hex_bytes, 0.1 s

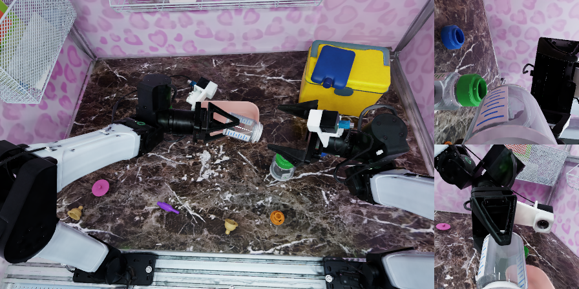R 94 470 279, -95 -5 30, 30 -23 92, 85. L -8 506 310, 98 21 -2, 20 -96 -19, 56. Camera 699, -7 88 46, 100 8 0

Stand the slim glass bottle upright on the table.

8058007FE8008008001977FE81F8097A280F7EFD60
